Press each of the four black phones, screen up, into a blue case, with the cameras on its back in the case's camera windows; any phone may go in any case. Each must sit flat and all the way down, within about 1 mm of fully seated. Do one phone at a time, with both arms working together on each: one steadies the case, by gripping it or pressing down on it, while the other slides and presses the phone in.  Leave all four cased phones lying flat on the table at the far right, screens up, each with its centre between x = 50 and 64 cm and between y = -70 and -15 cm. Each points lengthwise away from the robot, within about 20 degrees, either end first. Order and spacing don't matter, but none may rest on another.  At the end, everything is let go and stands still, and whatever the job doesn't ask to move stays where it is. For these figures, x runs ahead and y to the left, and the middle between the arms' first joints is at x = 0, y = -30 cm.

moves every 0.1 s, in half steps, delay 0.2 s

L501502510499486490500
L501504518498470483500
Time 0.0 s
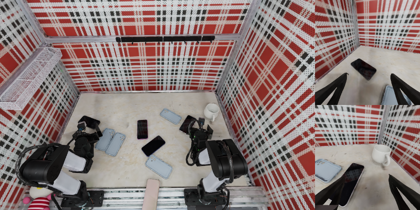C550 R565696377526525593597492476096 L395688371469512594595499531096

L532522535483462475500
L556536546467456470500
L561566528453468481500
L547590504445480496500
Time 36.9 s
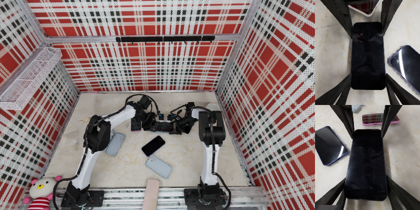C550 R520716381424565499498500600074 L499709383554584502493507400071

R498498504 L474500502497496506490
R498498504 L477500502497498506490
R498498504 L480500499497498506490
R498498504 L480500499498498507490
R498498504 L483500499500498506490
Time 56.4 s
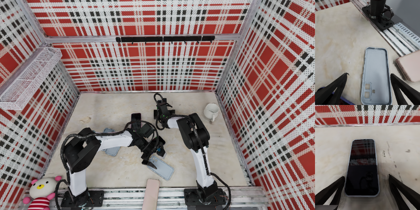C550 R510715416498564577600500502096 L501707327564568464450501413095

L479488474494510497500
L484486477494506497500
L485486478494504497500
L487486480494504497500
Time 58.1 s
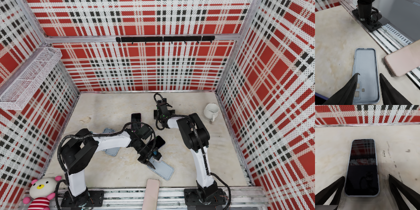C550 R510715416498564577600500502096 L505705313561564454440499420041

L558564504504488504500
L539564522506486503500
L526544528507488502500
L517532525507490502500
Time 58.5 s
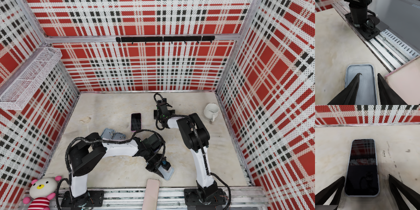C550 R510715416498564577600500502096 L511710308561564453440498420040

L510530520506492503500
L509530519504492504500
L518530511505492506500
L528530501505492506500
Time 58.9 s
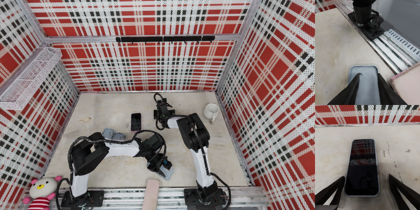C550 R510715416498564577600500502096 L513710309563563454441500419040

L537526493504494504500
L547514487504496502500
L553508490506496500500
L558504496506494497500
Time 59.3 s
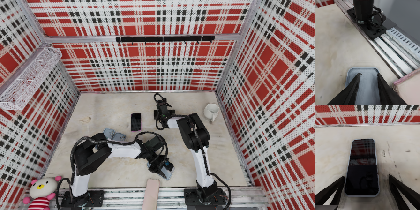C550 R510715416498564577600500502096 L516714306561565454442497419040

L557500497506494497500
L555502495506494497500
L544504503506494497500
L532506509504494499500
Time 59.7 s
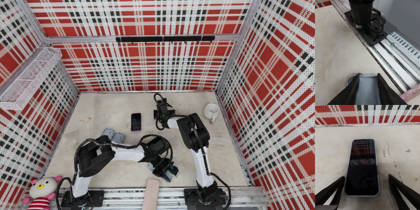C550 R510715416498564577600500502096 L521714303561565455442498419040

L522508515506494500500
L520508517506494500500
L515488519506494500500
L509468522506494497500
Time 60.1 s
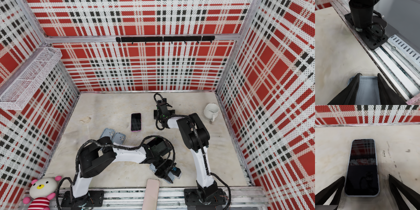C550 R510715416498564577600500502096 L522713303561565455443498418040

L464458546504496499528
L420450567503496500528
L386448588504498499540
L366458587503502497529
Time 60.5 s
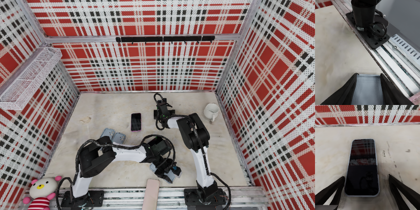C550 R510715416498564577600500502096 L519712308561567457445498417067

L384476554501508499517
L405490524497512500500
L442492496496514498500
L468486480497514497500
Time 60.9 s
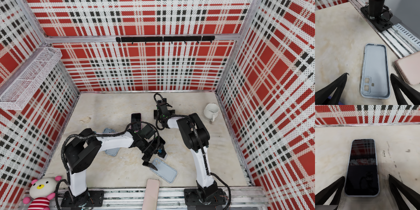C550 R510715416498564577600500502096 L502707325563568463449500414095

L484484479497510497500
L489484483496506496500
L492482485496504496500
L492482485497504494500
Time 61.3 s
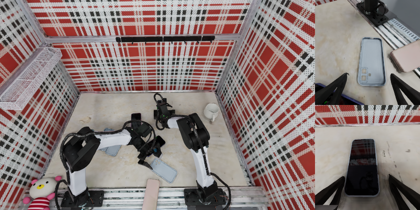C550 R510715416498564577600500502096 L499708324561568460446499416095

L495484488
L498490491
L499496496
hold
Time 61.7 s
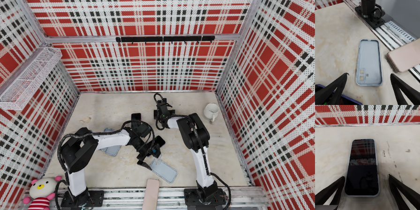C550 R510715416498564577600500502096 L498705322562566458444500417095

hold
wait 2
L497516506501502499500
L491530511504504496500
L494550511504502496500
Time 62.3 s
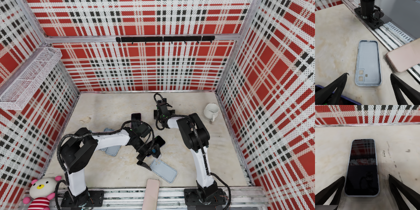C550 R510715416498564577600500502096 L498706322562566457444500417095

L497566514
L501568510501500501500
L501564507498500504500
L500544506
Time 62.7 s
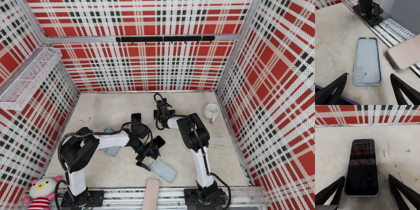C550 R510715416498564577600500502096 L496711322562565457443501418095

L500532506497498503500
L498526504
L500526506
L498526504
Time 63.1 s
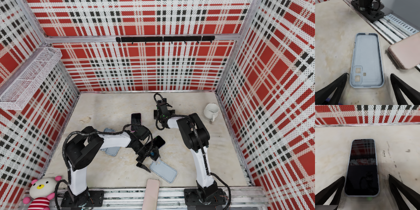C550 R510715416498564577600500502096 L496713322562566457443501418095

L498526504
L497526503497498506484
L497522503497498506484
L497508503498498504481
L497496503500500503489
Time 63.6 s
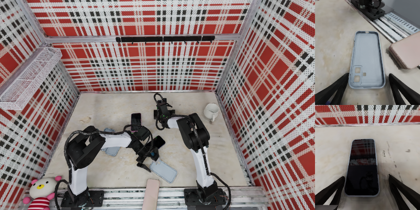C550 R510715416498564577600500502096 L496716322562565456443500418080

L497496503500500503494
L498494504
L500494503
L500494503
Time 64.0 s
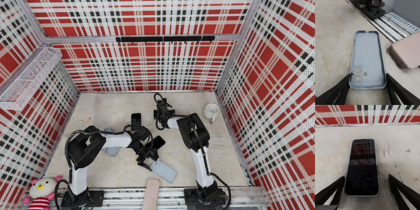C550 R510715416498564577600500502096 L496716322562565456443500418074

L500494503501500501506
L500494503
L500494503
L500494503
L500494503
L501496504
L503496506
L503496506
L503496506
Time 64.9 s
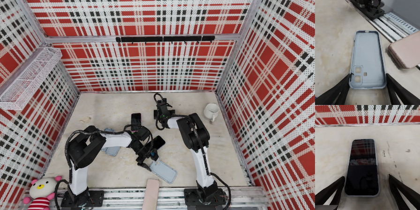C550 R510715416498564577600500502096 L496716321561566455443498418074

L503496506
L503496506
L503496506
L504496504
L503496503
L503496503
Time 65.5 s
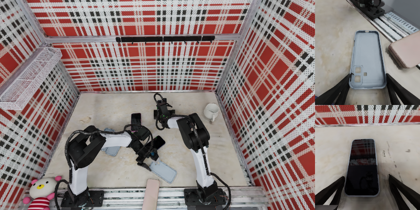C550 R510715416498564577600500502096 L496716322561566456443498418074

L503496503
L503496503
L503496503
L503496503
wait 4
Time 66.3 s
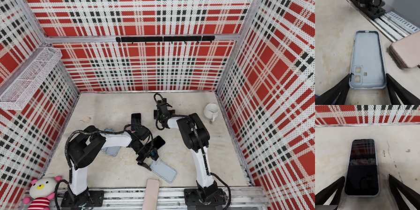C550 R510715416498564577600500502096 L496716322561566457443499418074

R498478504 L503474519500490497500
R497456508 L508450536503480494500
R495432510501500501500 L485420543502450487500
R494408511504500502500 L464402541499422482500
R471406486504504504500 L419434512492406485500
R449412459500506506500 L398472498489400491500
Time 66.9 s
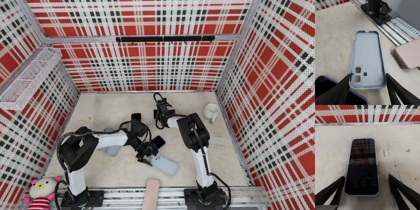C550 R510714416499566575600499502096 L494704327572563472459506409074

R401432430495506507500 L402514497492424497500
R365450412493502507500 L412534502496446501500
R349464402490500507500 L456544508501474499500
R353472401488502505500 L486552499504492499500
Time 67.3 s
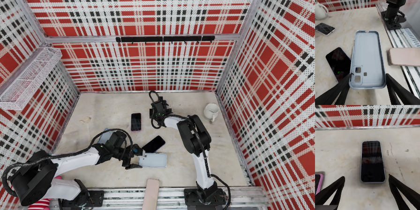C550 R496706407496567574600501504096 L477701324579561501497506400074

R371484406487504501500 L502560493501500501500
R384504408485504495500 L502568490498500504500
R420534421484502488500 L492570483490500509500
R451548431484502482500 L486568472485500513500
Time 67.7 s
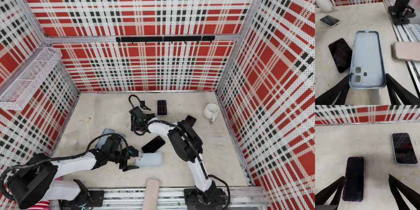C550 R468700391487569571599507511096 L474708325579561504501506400074

R489536461489504485500 L487550477488500511500
R506516486495508488500 L490536480491500508500
R515500502499508493500 L492530483494500505500
R513494505500508494500 L494528484494500505500
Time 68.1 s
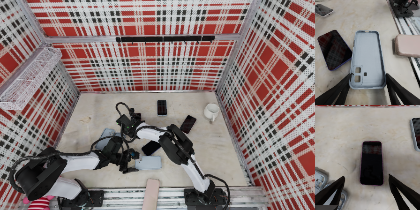C550 R460707382489575566599503514096 L473713323577564502501502400074

R510496505500506494500 L494528484494500505500
R511496506502506496500 L494528484494500505500
R508498506502506496500 L494522487496500504500
R508504503 L496512493
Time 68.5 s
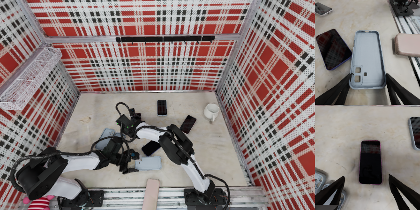C550 R461706382490574566599502512096 L473715322575566500500500400074

R504504502
hold
hold
hold
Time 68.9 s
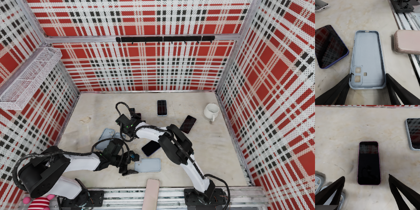C550 R462706382493575566599500510096 L472716321575566501500500400074

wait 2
R498512504503500503500
R500526506505500506500
R500548506504500504500
R504570502
R506568500500500500500
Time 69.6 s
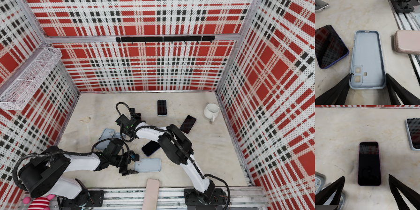C550 R461708383492574567599502510096 L472716321576566501501500400074

R509558498499500499500
R507532499
R506514500
R506512497
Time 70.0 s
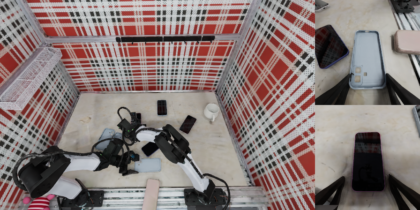C550 R462717383493574566600501510096 L472716321575566501501500400074

R507512496
R507512496
R507512496
R507512493496498498480
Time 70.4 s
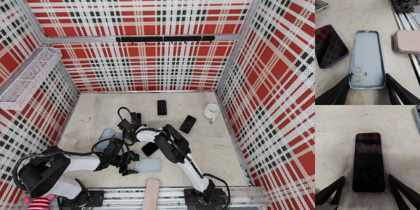C550 R462716383493573568600501509096 L472716321575566501501500400074

R508514490494498497480
R503506489492496497473
R502502485490496498483
R502488485490496498489
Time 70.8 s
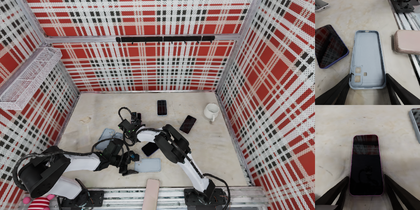C550 R463717384494572569600500508071 L472716321575566501501500400074

R502472485490496498490
R501456486492496500490
R499438487493496501490
R496440493
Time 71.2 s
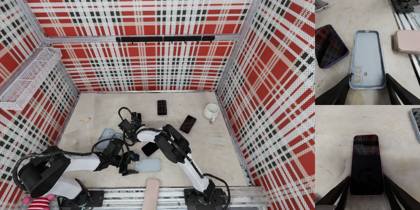C550 R463716383494573568600500509071 L472716321575566501501500400074

R493444498
R489446502
R487446504503500506490
R488446505503500506490
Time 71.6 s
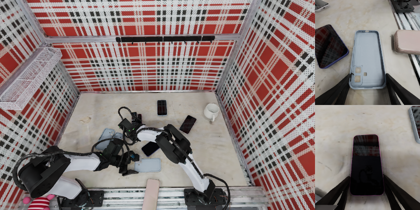C550 R464716382495576565600498510071 L472716321575566501501500400074

R488448505503500506490
R487450506505500509490
R488454511508500509490
R487458512510500508490
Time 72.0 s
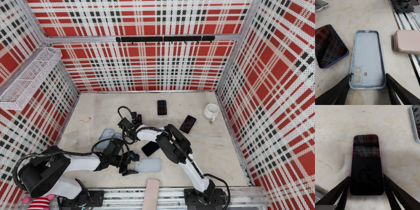C550 R465714381496578563599497510071 L472716321575566501501500400074

R488468514510502508490
R491480511507502505490
R497492508506502500490
R498498507
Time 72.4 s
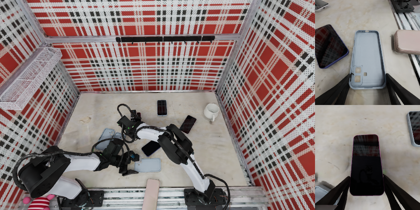C550 R463709382493576564599500510071 L472716321575566501501500400074

R500500506
R501500507
R503502506
R501502504
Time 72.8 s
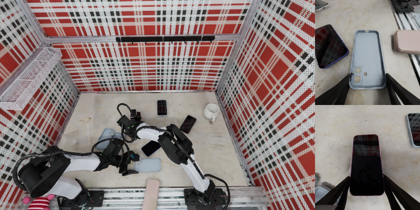C550 R463709382493575565600500510071 L472716321575566501501500400074

R499504501
R500506500
R500506500
R500506500
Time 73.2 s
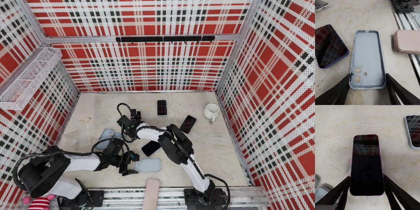C550 R463708383494574566600500509071 L472716321575566501501500400074

R501506499
R501506499
R501506499
R501506499
R497482506501486501490
R492456512504474502490
R512434478506448500490
R538414438506428500490
R569432377497398497490
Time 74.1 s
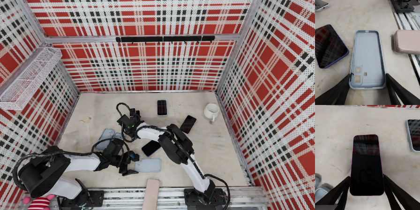C550 R463706384489574567598499518071 L472716321575566501501500400074

R571452343490376498490
R572482326486362499490
R574508317482354498490
R578514321486358497490
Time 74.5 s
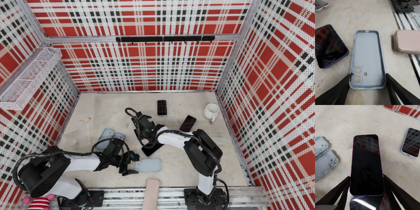C550 R482697364464578552580496560071 L472716321575566501501500400074

R586512321489364497490
R589518316485380495490
R591526309480394493490
R550540332480422493490
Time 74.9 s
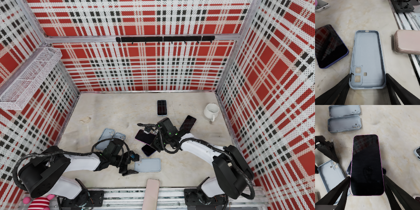C550 R499696345447581526535493594071 L472716321575566501501500400074

R513546360485446495490
R484546396479466498490
R475540420472480499490
R484528447476490500490
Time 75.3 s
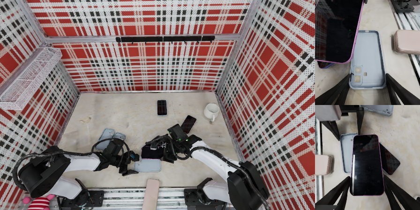C550 R504700328448585509504492600071 L472716321575566501501500400074

R492524459476494500490
R495516464480496502490
R495516464481496503490
R495514464481494503490
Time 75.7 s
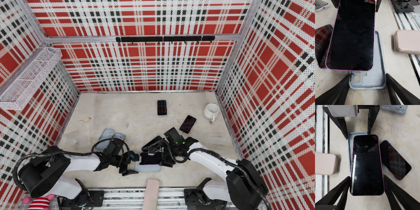C550 R503702326449586506503494600071 L472716321575566501501500400074

R495514464481494503490
R496514466481494503490
R497512467484496504490
R500508473487496504490
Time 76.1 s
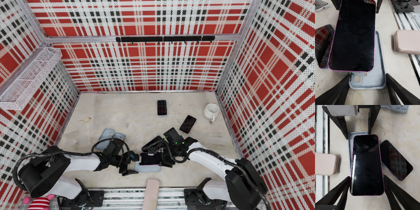C550 R503703325449586504503497600071 L472716321575566501501500400074

R501504480491498502490
R499500490
R500500494
hold
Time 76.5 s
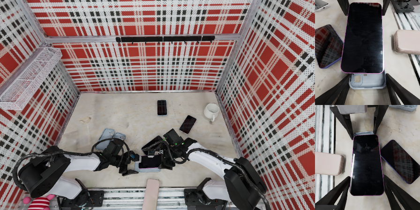C550 R502704322448585499501502600071 L472716321575566501501500400074

hold
hold
hold
hold
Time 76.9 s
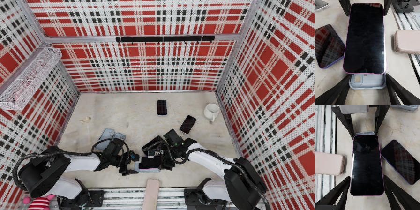C550 R502704322448585498501503600071 L472716321575566501501500400074

hold
R489502499504496502490
R476504497507492505490
R470518500510488508490
R469530507512490510490
R475536514511494509490
R478536515510494508490
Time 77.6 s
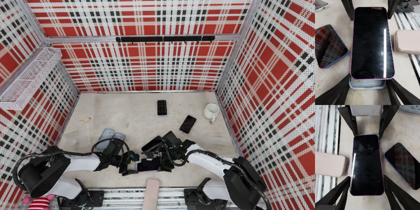C550 R500707320446584497497501600071 L472716321575566500500501400074

R478526517508494506490
R478514517510496508490
R475502517511496509490
R475498517511496509490
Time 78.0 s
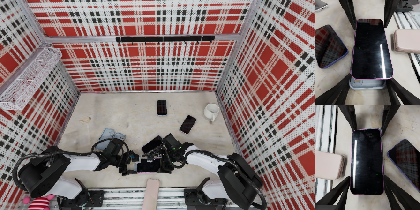C550 R501711319447585496497502600071 L472716321575566500499501400074

R476496519511496509490
R476496519511496509490
R475496517511496509490
R475496517511496509490
R469496517511496509490
R464496517511496509490
R460496518511496509490
R455496516511496509490
R454494518509496510490
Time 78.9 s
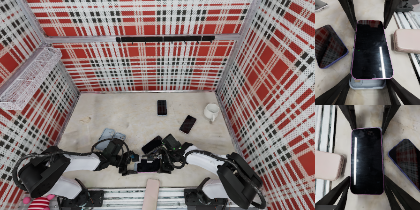C550 R501711319448585497497502600071 L472716321575566500499501400074

R455490519511496512490
R455486519511494515490
R455484519511494515490 L503500503
R455484519511494515490 L503500503
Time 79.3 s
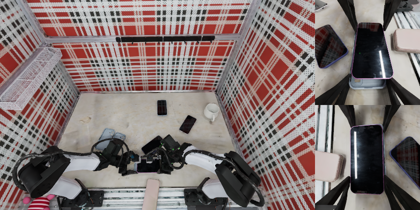C550 R500713319450586496497503600071 L472716321575566500499501400074

R455484519511494515490 L503500503
R455484519511494515490 L503500503
R455484519511494515490 L503500503
R485488516504494504490 L503500503
R515494511496494493490 L503500503
R526496514496496490490 L503500503
R535498512496498487490 L503500503
R523502514501500489490 L503500503
R506502516503500492490 L503500503
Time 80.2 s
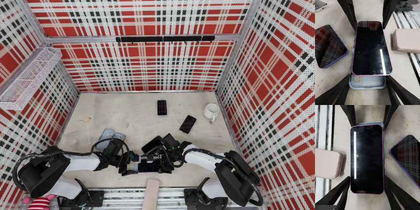C550 R503713319453588494497505600071 L472716321575566500499501400074

R498504521506500492490 L503500503
R496506522508500490490 L503500503
R496504520506500492490 L503500503
R496500517506500495490 L503500503
